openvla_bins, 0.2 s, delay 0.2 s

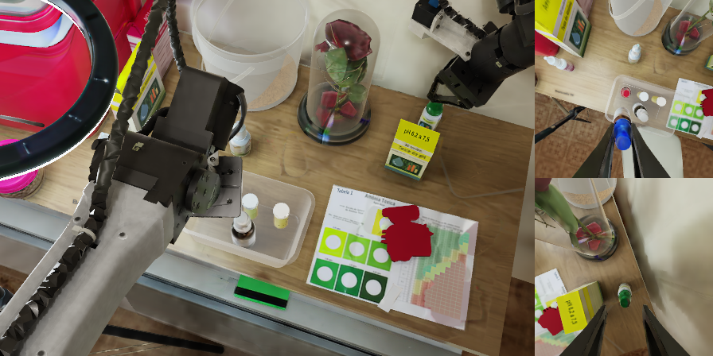R 246 -129 818, -33 18 93, 63 -69 36, 46. L -76 12 703, 1 4 100, 100 3 -2, 22. Camera 777, 0 -46 -89

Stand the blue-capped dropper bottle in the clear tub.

129 138 140 124 129 127 125 128 139 148 127 128 128 32
